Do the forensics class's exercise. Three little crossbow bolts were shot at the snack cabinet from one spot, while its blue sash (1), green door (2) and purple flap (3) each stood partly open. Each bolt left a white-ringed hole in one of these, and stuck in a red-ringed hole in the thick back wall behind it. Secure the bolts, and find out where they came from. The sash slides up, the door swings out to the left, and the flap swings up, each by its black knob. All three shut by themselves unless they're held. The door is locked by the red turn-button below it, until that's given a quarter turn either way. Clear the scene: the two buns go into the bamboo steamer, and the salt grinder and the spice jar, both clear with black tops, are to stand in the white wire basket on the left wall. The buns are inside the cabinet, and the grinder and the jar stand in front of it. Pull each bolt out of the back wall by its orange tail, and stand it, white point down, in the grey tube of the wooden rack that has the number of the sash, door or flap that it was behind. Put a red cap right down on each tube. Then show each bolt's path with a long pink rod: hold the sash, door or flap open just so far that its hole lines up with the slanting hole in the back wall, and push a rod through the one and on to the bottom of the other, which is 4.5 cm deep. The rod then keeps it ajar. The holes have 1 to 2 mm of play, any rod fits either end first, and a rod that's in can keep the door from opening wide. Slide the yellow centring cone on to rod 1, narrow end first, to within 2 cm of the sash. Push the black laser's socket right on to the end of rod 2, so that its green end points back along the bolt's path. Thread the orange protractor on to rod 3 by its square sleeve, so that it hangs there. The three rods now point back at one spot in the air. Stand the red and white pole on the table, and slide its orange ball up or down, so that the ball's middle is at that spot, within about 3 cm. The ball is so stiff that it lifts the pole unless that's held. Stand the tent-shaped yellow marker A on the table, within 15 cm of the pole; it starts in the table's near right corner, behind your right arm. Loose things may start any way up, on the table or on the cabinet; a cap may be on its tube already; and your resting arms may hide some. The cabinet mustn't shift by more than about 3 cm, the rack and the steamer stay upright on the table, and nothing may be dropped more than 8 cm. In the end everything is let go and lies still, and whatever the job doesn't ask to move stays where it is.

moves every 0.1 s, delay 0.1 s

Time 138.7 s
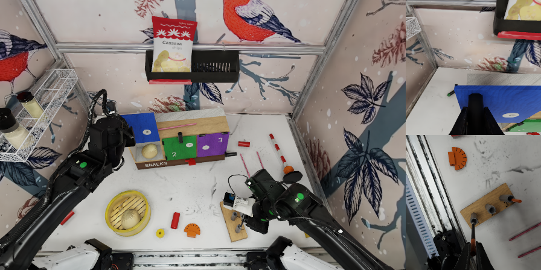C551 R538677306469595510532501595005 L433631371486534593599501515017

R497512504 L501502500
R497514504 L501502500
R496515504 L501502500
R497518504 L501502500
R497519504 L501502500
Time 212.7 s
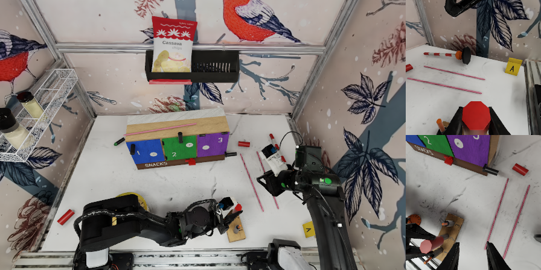C551 R555663338459578548583509555030 L537685320589517543544500410026

L500498500
L499499500
L498500500
L497502500500500498490
L496503499
L497503499
L498503499
L499503499501500497490
L500504499
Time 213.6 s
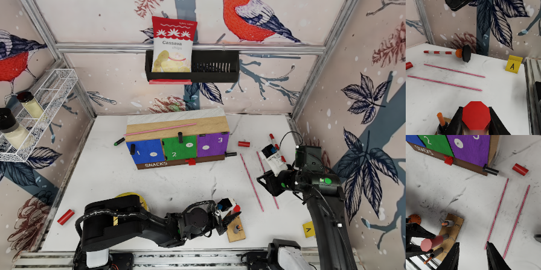C551 R555663338459578548583509555031 L536687319589517543544500410026

L500506500
L500506501
L500504500
L500507499
L499511499
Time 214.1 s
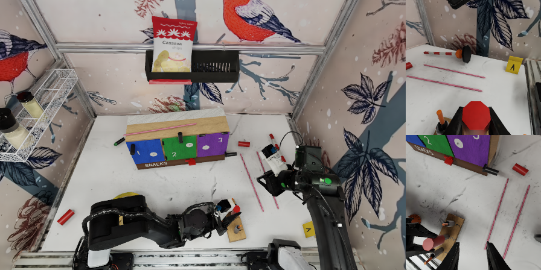C551 R555663338459578548583509555031 L536688320589514543544500410026

L498514500
L498516500499500502490
L498516499499500504490
L498516499499501504490
L498516499499501505490
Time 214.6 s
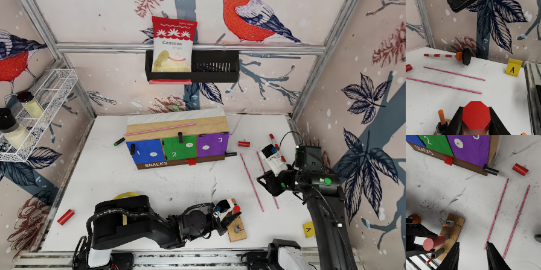C551 R555663338459578548583509555031 L536688320589511544544499410026

L498516499499500505490
L498516499499500505490
L498516499499500505490
L498516499499500505490
L498516499499500505490
L498515499499500505490
L497515500498500505490
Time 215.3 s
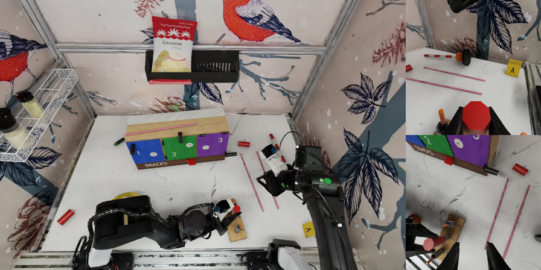C551 R555663338459578548583509555031 L536688320589510544544499410026

L497515499498500506490
L498515499498500505490
L499507499
L500495500
L500496500
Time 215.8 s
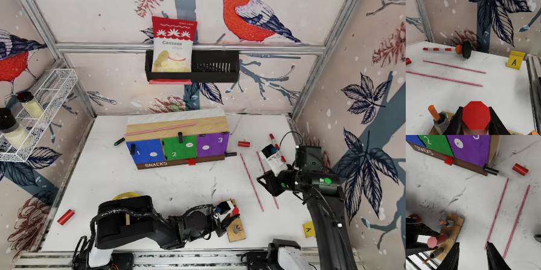C551 R555663338459578548583509555031 L536692320589516543544500410026

L500496500
L500496500
L500496500
L500496500
L500497500
L500497500
L500497500
L500497500
L500497500
L500497500500500500517
L500497500500500499517
L500497500500500499515
L504485501502500495500
L506480502502500493500
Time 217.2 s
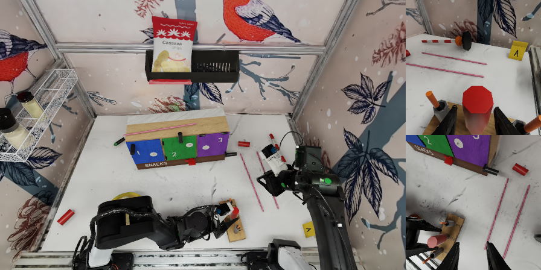C551 R555663338459578548583509555031 L534697319587522543544501410041

L506480502502500492500
L506480502502500493500
L506481501502500493500
L498483498502500495500
L490485495501500497500
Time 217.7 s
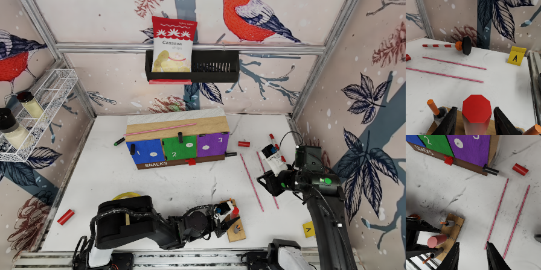C551 R555663338459578548583509555031 L535694319588518543544500410041

L481487493501500500500
L474492491500500504500
L468497494500499512500
L464502498499497521500
L461508504499496528500
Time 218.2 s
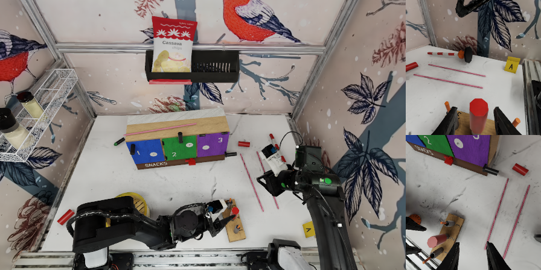C551 R555663338459578548583509555031 L528683318589514544544500410041

L457517508498495534500
L451530511497495539500
L448535512496494542500
L459533508497496534500
L458531506497497532500
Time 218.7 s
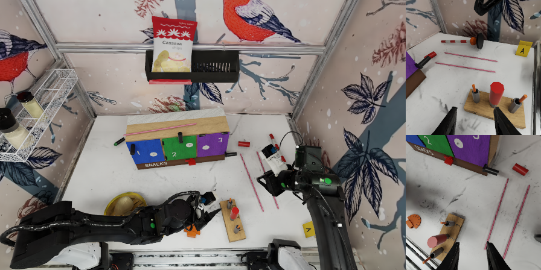C551 R555663338459578548583509555031 L515677321580536548548511413041

L453530507496497531500
L452523508496497528500
L450514508496497526500
L449514506495497526500
L447516504494497526500
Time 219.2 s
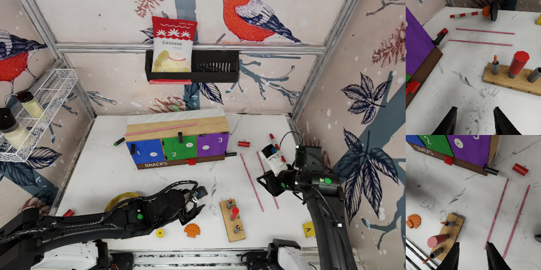C551 R555663338459578548583509555031 L500679326565556552549520416041

L445517502493498526500
L443516500492498525500
L442515500491498524500
L456514496492499520500
L457513494491499519500
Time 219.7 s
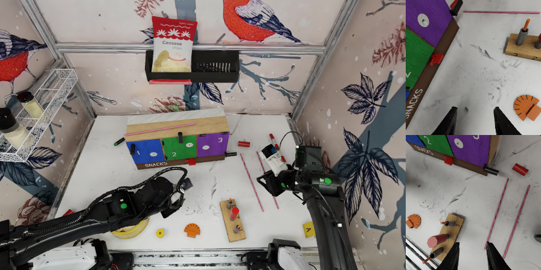C551 R555663338459578548583509555031 L482679330547570553551527419041

L455512493490499519500
L447509496489497519500
L457508495491499516500
L457508491489499516500
L455510489488499516500
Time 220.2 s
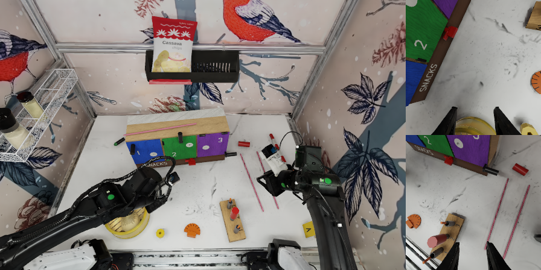C551 R555663338459578548583509555031 L467679332532580551553529420041

L448507490487497516500
L459506489489498513500
L460506486487498513505
L457507486485497513505
L449506487484495513500
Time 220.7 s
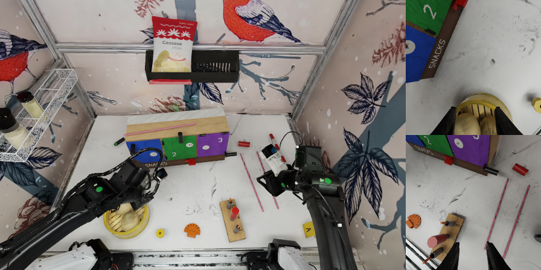C551 R555663338459578548583509555031 L452678333519587546556529422044

L460507486486497511500
L462508483485498510500
L461507482483497509500
L453505484482494509500
L466506484484497508500
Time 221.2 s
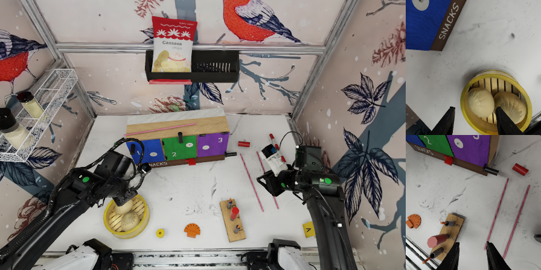C551 R555663338459578548583509555031 L435677333505592538563526427046

L467509482483498507500
L465509481483497506500
L455508483482493506500
L468506483484497505500
L470509483484498504500
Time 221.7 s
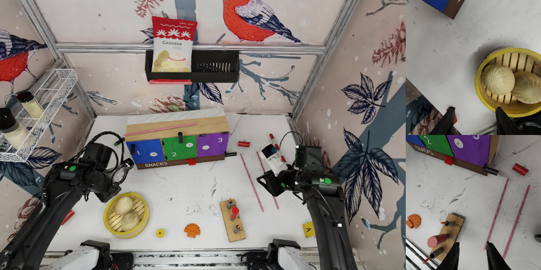C551 R555663338459578548583509555031 L419677333494596528572523434046

L468510483483497503500
L459512484482493504500
L470510485485496503500
L472512485485498503500
L468513484485497503500
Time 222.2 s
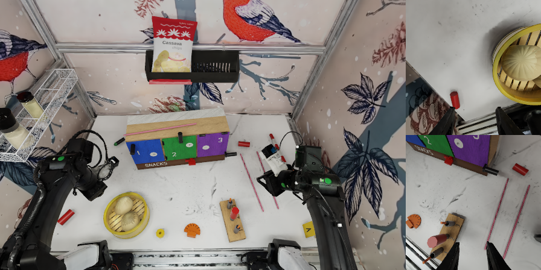C551 R555663338459578548583509555031 L405679332488598516578519440046

L460516484483495504500
L470514486485497503500
L472515488486498504500
L470518488486498505500
L464522488485496506500
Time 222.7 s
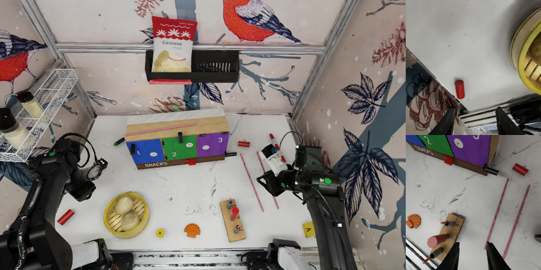C551 R555663338459578548583509555031 L392684331483598504582517445046

L472519487486497505500
L474523486486499505500
L474527485485499506500
L471533482483498507500
L478531482483499505500
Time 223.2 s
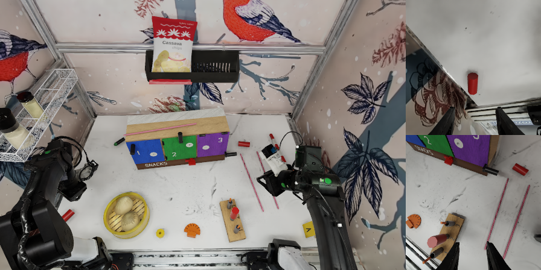C551 R555663338459578548583509555031 L379691331474596495584520450046

L485529482486500503500
L491526483489501501500
L495527481489501499500
L497526481489501498500
L499523482490501498500
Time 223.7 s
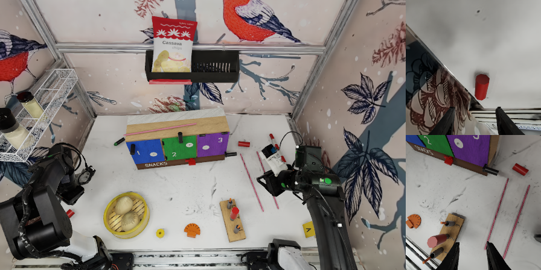C551 R555663338459578548583509555031 L372699330468594489584523450046

L500520482490501498500
L502519482490501498500
L502519482490501497500
L503519481490501497500
L503519480490501496500
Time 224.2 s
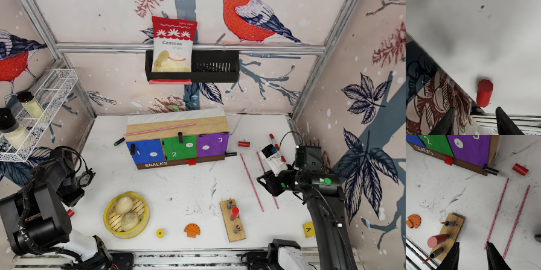C551 R555663338459578548583509555031 L370703330466593488583524450046

L504516480490501496500
L506514481489501496500
L507512481489501496500
L508511481489501496500
L508510481490501496500
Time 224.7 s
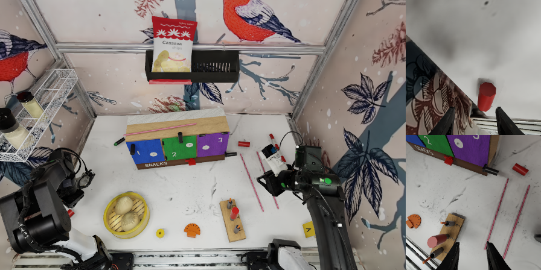C551 R555663338459578548583509555031 L369705330466593488583524450046

L508510481490501496500
L507509483491501496500
L506506486493501497500
L504502491495500498500
L502500495
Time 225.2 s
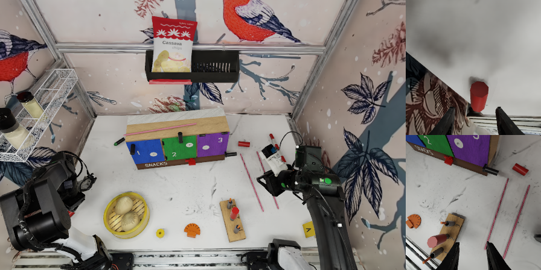C551 R555663338459578548583509555031 L371707326468593482583519448046

L501500498
hold
L500499502
L499499502
L499499502
L499499502
L499499502
L499499502
L499499502
L499499502
L497506500
L495513498
L495512498
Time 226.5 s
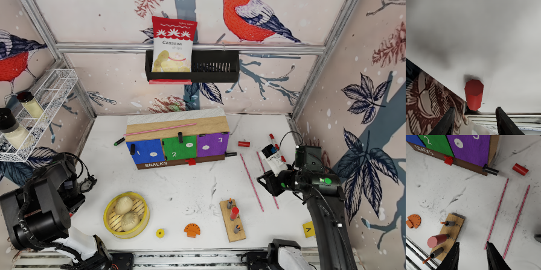C551 R555663338459578548583509555031 L371708325469593480584517448046

L495515496
L496515496
L496517495
L497514496
L497512497
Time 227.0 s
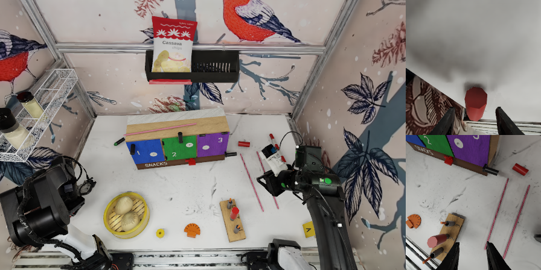C551 R555663338459578548583509555031 L369713324469593479584517449046

L497511498
L497512496500500500500
L498513495
L498512496
L499509496
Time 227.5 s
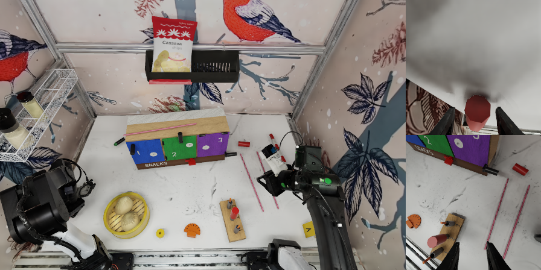C551 R555663338459578548583509555031 L368716323469593480585517450046

L500506497
L501504497
L501504497
L501504496499501499460
L501504496499501499460
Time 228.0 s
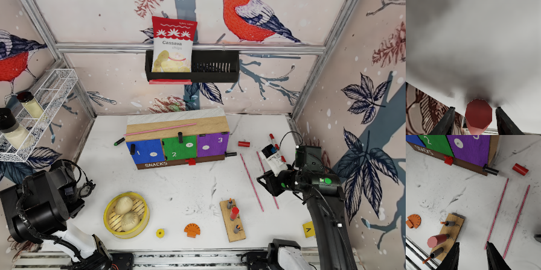C551 R555663338459578548583509555031 L367717323469593480585518450036

L501503497499501499474
L502503498499501499474
L502503498500500499474
L502503498
L502503498
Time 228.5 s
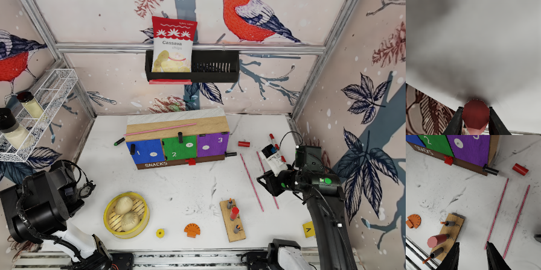C551 R555663338459578548583509555031 L367717323468593480584518449027

L502503498
L503503497
L503503497
L503503497
L503503497
L502503498
L502503497
L502503498
L503503497
L503503497
L502503497
L503495497
L503486497
L505468500502499500490
L506450503505498502490
L510438512513496507490
L515437518518493511490
L527443518520492511490
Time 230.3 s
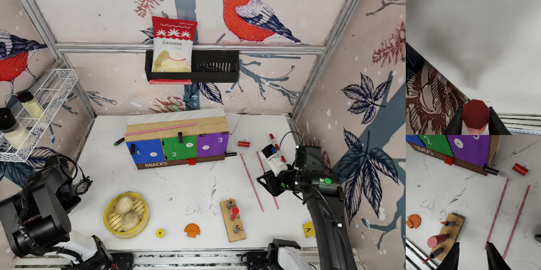C551 R555663338459578548583509555031 L369705324465592485584524451027

L531446517521490511490
L538448518524489510490
L544449519526489510490
L545457517525491508490
L541464513523491506490
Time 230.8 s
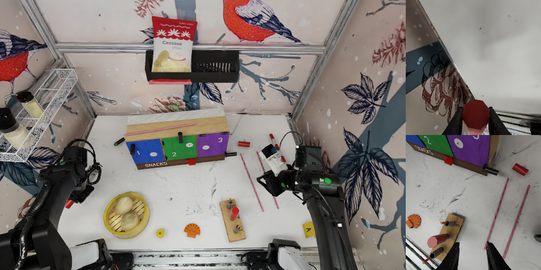C551 R555663338459578548583509555031 L385688331455589508580545461027

L536469510521491504490
L524474507517491503490
L525474507518493502490
L529475507519494501490
L538473509521497501490
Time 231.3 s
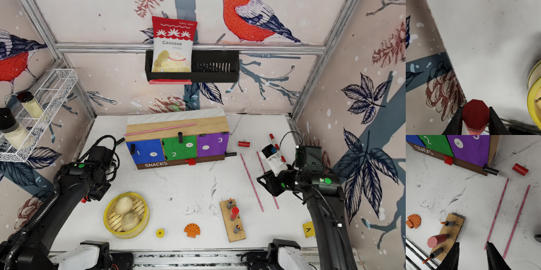C551 R555663338459578548583509555031 L401682334451584523579554470027

L527476508518496500490
L526476507519496499490
L529476506520497498490
L539475506522500497490
L529477506519498497490
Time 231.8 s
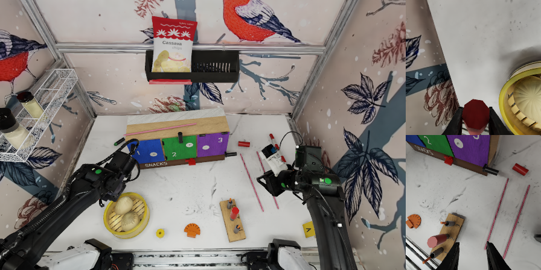C551 R555663338459578548583509555031 L416679336454580539577558473027

L527477505519497496490
L531477504520498495490
L540478504521502494490
L529480504517500494490
L528481504517499492490
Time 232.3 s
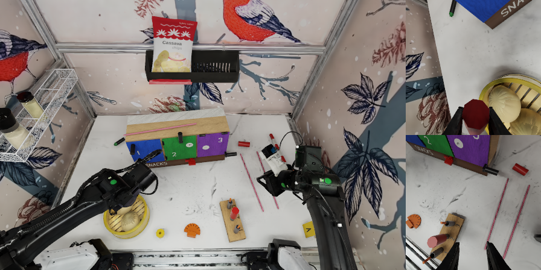C551 R555663338459578548583509555031 L429677335460575553578558476027

L533480503518500491490
L544480501519503489490
L533481503516501490490
L533480503516500488490
L536479502517502487490
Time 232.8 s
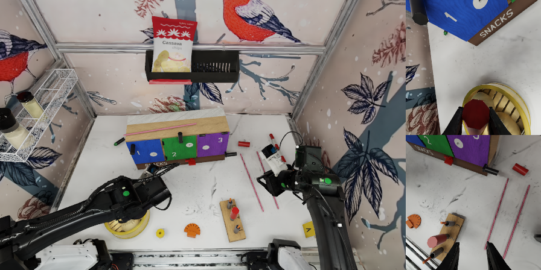C551 R555663338459578548583509555031 L441676334468570564580556478027

L546479499518505486490
L535481501515502488490
L535481501515501487490
L538480499515502485490
L547479495516505483490
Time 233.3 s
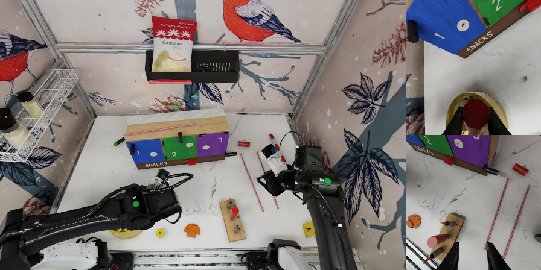C551 R555663338459578548583509555031 L454676331479565573583552477027

L538480498513503485490
L538480497512503484490
L541480495511503483490
L549480490512506482490
L540480493510503484490
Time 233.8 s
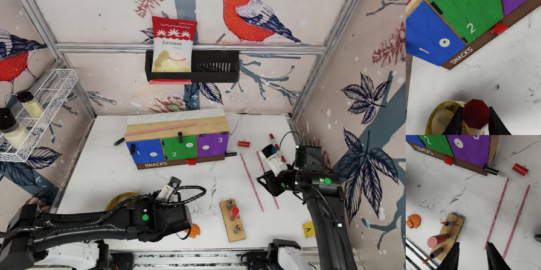C551 R555663338459578548583509555031 L468675327494560580585544473027

L540480493509503483490
L542480492509503482490
L549480488509506481490
L540481491507504483490
L541480491506504482490
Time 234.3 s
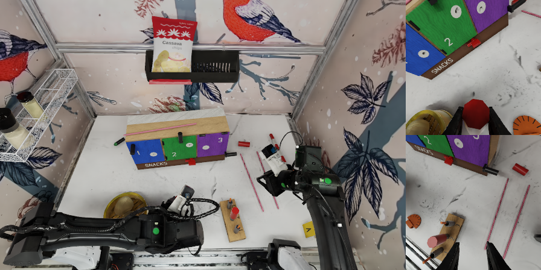C551 R555663338459578548583509555031 L482676322509555583587536467027

L544479490506504482490
L552480486505506481490
L542480489505505484490
L543479490504505483490
L545478489504506483490
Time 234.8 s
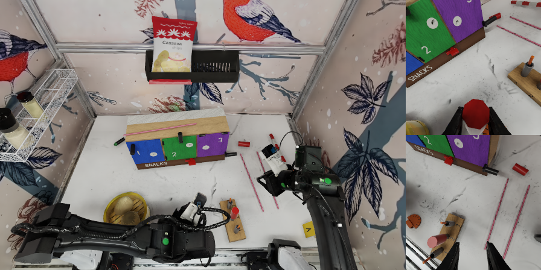C551 R555663338459578548583509555031 L496677318522552583589525461027

L553478486504508483490
L544479488504507485490
L545477489503507484490
L548475489503509484490
L556476487503511483490
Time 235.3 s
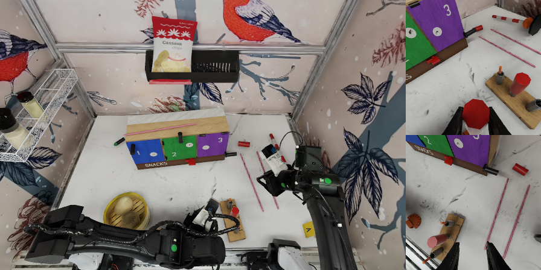C551 R555663338459578548583509555031 L509676315534547582587517454027

L548477488502509485490
L549476487502510485490
L548474487501510485490
L548474487501510484490
L544475487501510485490
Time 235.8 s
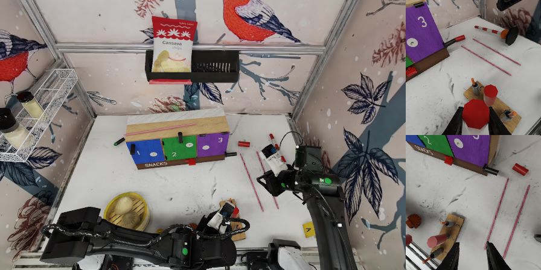C551 R555663338459578548583509555031 L523676312546542578583511446027

L538476488501509486490
L531480489501507488490
L525483490501505489490
L521486491500504490490
L519487492500503490490
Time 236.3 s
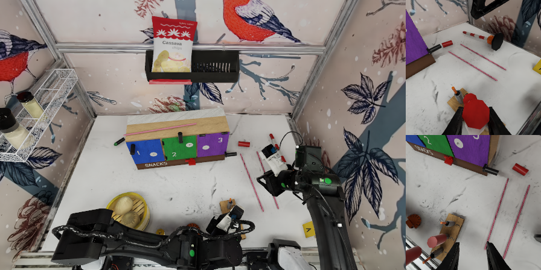C551 R555663338459578548583509555031 L531676310554539575580507440027

L517489492500503491490
L516491492500503492490
L515493492500503492490
L513492492500503493490
L511490493500503493490
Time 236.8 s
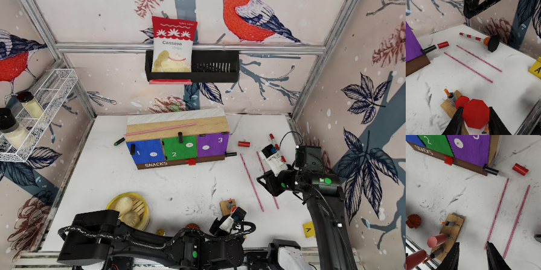C551 R555663338459578548583509555031 L534678310556537574579504439027

L509490493500502494490
L508490493500502495490
L507490493500502495490
L507490493500502495490
L507491494500502496490
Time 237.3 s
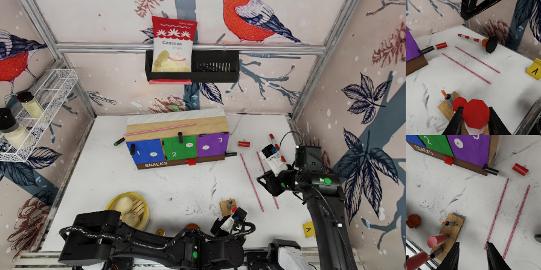C551 R555663338459578548583509555031 L535677309557535574578503438027

L505493497500501497490
L503495499
L502495500
L502496500
L502497500
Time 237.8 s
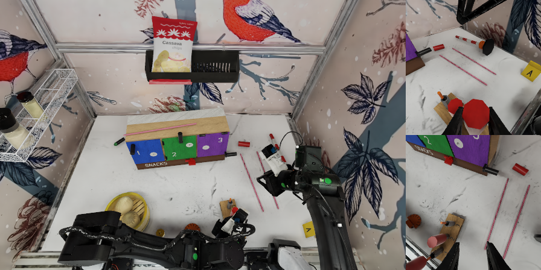C551 R555663338459578548583509555031 L536676308559534573578501437027

L502497500
L501497500
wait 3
L501506499500500499490
L502513498
L502519498500500498490
